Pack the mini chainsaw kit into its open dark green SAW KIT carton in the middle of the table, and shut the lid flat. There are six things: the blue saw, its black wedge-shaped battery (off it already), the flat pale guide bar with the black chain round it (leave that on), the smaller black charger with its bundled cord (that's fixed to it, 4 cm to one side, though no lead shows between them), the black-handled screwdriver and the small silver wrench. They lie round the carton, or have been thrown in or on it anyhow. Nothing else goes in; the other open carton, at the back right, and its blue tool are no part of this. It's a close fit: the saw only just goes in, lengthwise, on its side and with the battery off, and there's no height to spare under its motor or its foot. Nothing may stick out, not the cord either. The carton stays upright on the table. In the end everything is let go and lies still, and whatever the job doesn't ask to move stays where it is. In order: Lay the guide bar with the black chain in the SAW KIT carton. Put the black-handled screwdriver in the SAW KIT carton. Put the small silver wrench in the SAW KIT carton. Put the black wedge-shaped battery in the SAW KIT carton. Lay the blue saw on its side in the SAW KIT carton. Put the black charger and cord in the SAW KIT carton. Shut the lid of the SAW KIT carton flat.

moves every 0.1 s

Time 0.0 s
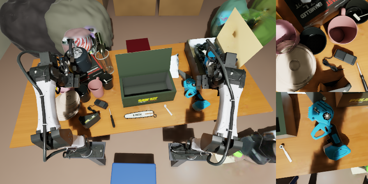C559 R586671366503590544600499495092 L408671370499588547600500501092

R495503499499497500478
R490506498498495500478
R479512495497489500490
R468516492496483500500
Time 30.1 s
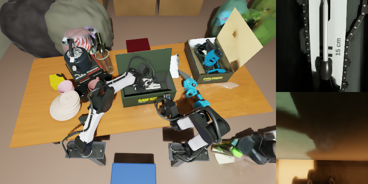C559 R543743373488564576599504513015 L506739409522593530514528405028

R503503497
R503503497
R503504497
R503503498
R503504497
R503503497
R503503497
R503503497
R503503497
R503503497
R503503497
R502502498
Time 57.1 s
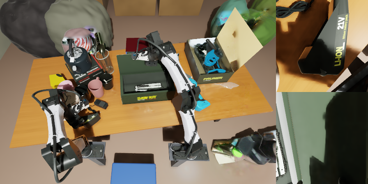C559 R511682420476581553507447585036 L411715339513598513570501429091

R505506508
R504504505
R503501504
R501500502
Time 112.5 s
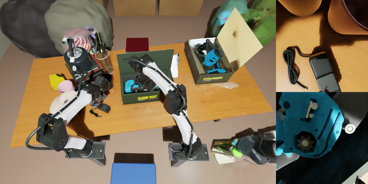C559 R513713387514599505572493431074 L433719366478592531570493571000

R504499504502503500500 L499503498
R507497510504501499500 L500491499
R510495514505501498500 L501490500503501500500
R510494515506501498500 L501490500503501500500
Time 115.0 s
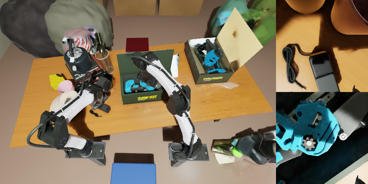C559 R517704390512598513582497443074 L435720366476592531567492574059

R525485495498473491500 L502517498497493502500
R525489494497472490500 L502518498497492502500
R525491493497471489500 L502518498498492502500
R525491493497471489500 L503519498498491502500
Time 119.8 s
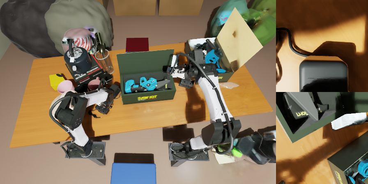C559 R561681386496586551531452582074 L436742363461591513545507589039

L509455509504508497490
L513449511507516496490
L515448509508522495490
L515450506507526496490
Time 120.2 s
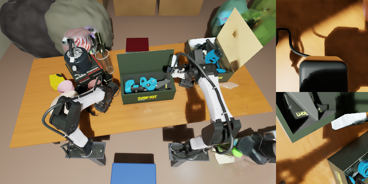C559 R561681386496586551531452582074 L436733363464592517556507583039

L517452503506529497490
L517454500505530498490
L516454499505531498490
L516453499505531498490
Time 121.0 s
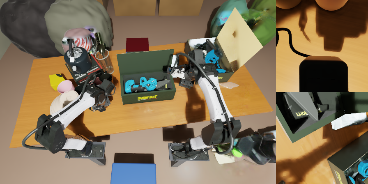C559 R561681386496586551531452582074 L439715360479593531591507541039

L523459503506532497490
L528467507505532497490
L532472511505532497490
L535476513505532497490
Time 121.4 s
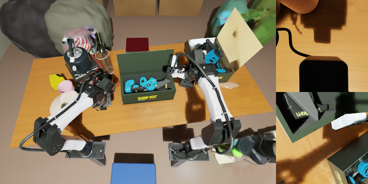C559 R561681386496586551531452582074 L445710361489593535599507513039

L538478516505532496490
L539480516505532497490
L540480516505532497490
L540479515505532496490
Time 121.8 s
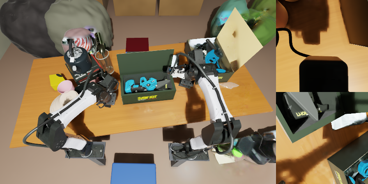C559 R561681386496586551531452582074 L454711367500593536599506484039

L540479515505532496490
L541478515505533496490
L542478515505533496490
L542477515505533495490
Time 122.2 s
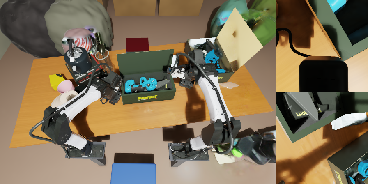C559 R561681386496586551531452582074 L462711372510594533590506457039

L542477515505533495490
L540477517506533494490
L539477520506533494490
L536476522506533494490
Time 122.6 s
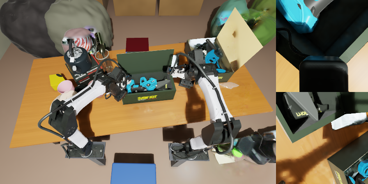C559 R561681386496586551531452582074 L472711377520594528573505432039

L534475524506532494490
L530476524505532494490
L529476524505532494490
L530476524505532494490
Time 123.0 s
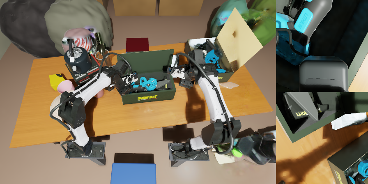C559 R561681386496586551531452582074 L480712385527594519551503414039

L530476524505532493490
L530477523506532493490
L529478522506531492490
L525486517506526493490
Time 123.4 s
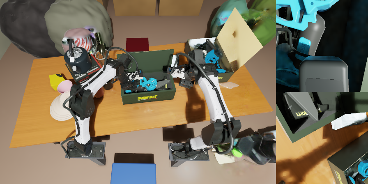C559 R561681386496586551531452582074 L487712393532594510525502403039

L521494513506521492490
L513502507504514493490
L509504507503509493490
L505501503501505494490
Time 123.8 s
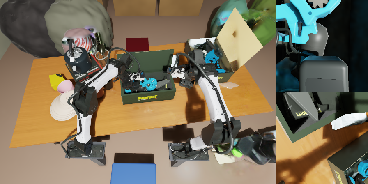C559 R561681386496586551531452582074 L488718396536593507513503401039

L504503502499503494490
L504501504499503494490
L504500505499502494490
L505497503499502494490
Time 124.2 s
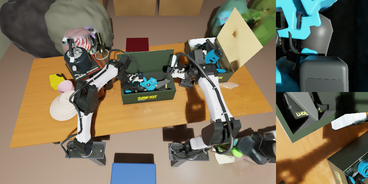C559 R561681386496586551531452582074 L487723398536593504512500401039

L507495503500502494490
L509494502501502494490
L509495503501502495490
L508496502500502495490
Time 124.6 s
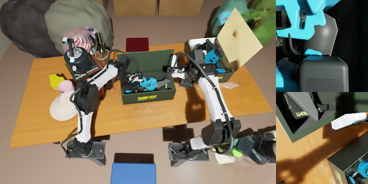C559 R561681386496586551531452582074 L487724399537593504512500401039

L507498501500502496490
L507500501500502496490
L507499500501502497490
L506499499
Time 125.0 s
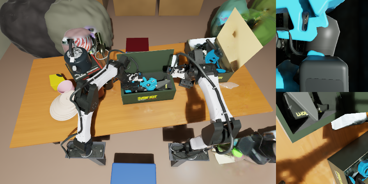C559 R561681386496586551531452582074 L487724399539592504511500401039

L506499498
L506499498
L506499498500501498515
L506499498500501498515
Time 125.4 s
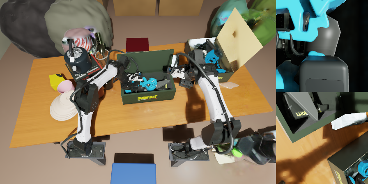C559 R561681386496586551531452582074 L487724400540592505511500401045

L505499498499501499513
L504498497
L503497498
L503497499
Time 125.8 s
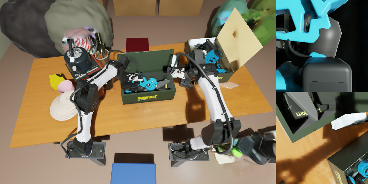C559 R561681386496586551531452582074 L487724400540591505511500401052

L503497500
L503497501
L503497501
L503497500
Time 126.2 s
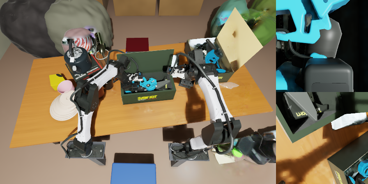C559 R561681386496586551531452582074 L488724400540592504511499401052

L502498500
L502498500
L502498500
L501498500
L501498500
L501498500
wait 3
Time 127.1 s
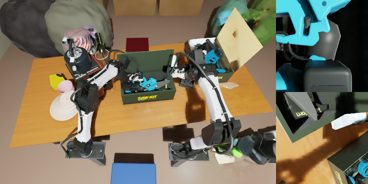C559 R561681386496586551531452582074 L488724399541591503511499401052

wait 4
L500496501
L500494501
L500489502
L500485502
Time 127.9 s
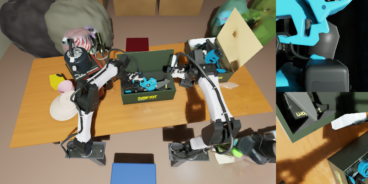C559 R561681386496586551531452582074 L488722400541591503511499401052

L501478502
L502474500502500500500
R496497505501499499500 L502468495504499500500
R492495510502498497500 L500464489505498500500
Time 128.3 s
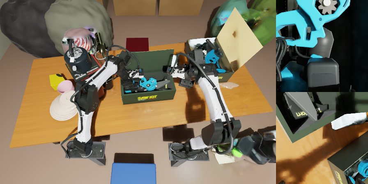C559 R560681386496586551530452582074 L489716398540591502510498401052

R486489522505495494500 L489463483505493500500
R479483532508492492500 L477458481507489500500
R480485533507492492500 L473465481506488500500
R481486532507491491500 L466477483504486501500
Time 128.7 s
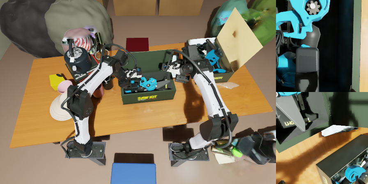C559 R554677393497582557522445581074 L486705391541591509516502401052

R480484534508491490500 L460488483501484501500
R477482536510490490500 L453491482500482502500
R484488527507492492500 L462490490502485501500
R486491526506492492518 L463489490502485501500
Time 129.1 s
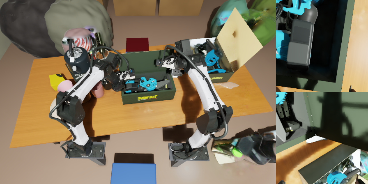C559 R548673402498577563512437577079 L475702385540591513528501404052

R485490530506492492518 L460491486501484501500
R479489536508491492509 L453491482501482501500
R484494527506493493500 L463491488502486501500
R489499525503494494500 L464491487502486501500
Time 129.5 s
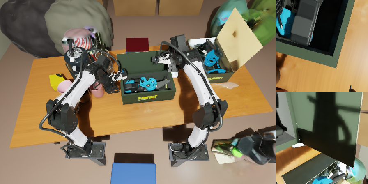C559 R543670410497573568503432573091 L465698381538590518540502408052

R491500528503496495500 L460495483500485501500
R490502533503496496500 L452495479499482501500
R493505525501497496500 L463494484500486501500
R495505519501497497500 L465494484500486501500
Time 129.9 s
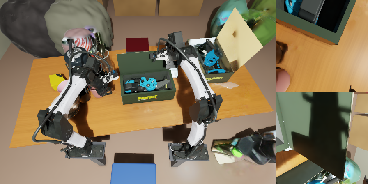C559 R541671417497572569499431572091 L455696376537590523551501414052

R497502516501498498500 L462497481499485502500
R497502517 L455497478499483501500
R497503515 L465496484500487501500
R497505511 L469497485500488501500
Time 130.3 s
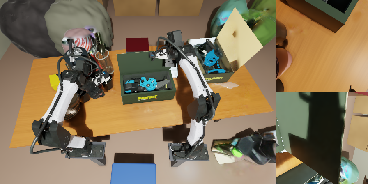C559 R541671420497571570499430571091 L444693371533590527562500422052

R497503508 L472500485499489501500
R498502507 L471500484499489501500
R498502506 L475499485500491501500
R498503506 L479501487500492501500
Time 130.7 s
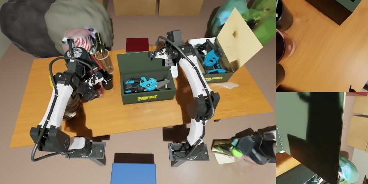C559 R540671421497571570498430571091 L437692368531590530569500428052

R498504504 L483502488500494501500
R499503502 L485503489499495501500
L486503490499496501500
L487503490500496500500
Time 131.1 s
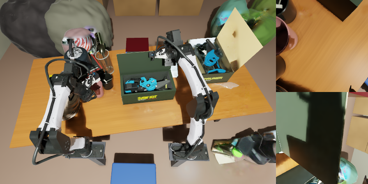C559 R540671422497571570497430571091 L433691366529591530573500431052

L487502490500496500500
L488501489500496500500
L491502491
L494503493
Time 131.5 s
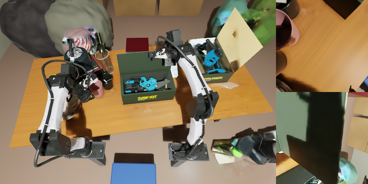C559 R540671422497571570497430571091 L431691365529591531575499433052

L495504494
L495504494
L495504494
L496504494
L497502495
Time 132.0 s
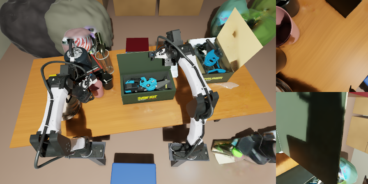C559 R540671422497571570497430571091 L430691364528591531575499434052

L498501497
L498501499
hold
hold
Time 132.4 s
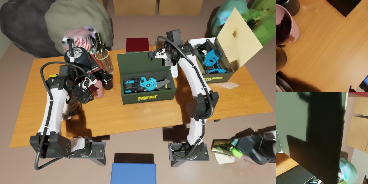C559 R540671422497571570497430571091 L429692364528591532575500434052

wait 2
R499504504
R499508509
R498518518
R497524526
R499528521
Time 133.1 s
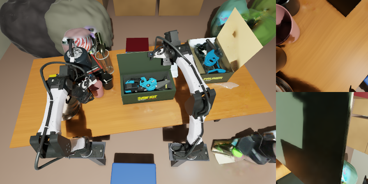C559 R539676428497571571497429571091 L429692364528591532575500434052

R502531512
R505527489
R507523470
R507506466
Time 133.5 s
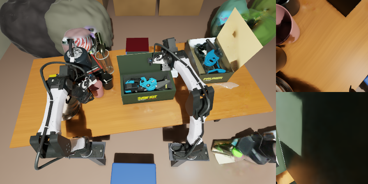C559 R539690426498574567496433574092 L429692364528591532575500434052

R506488461504500501500
R506488458505500501500
R506495456
R504501457
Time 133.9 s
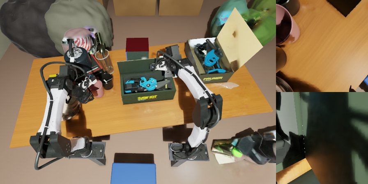C559 R541689414497573569496431573092 L429692364528591532575500434052

R504505457
R504507459
R505511460
R505515461
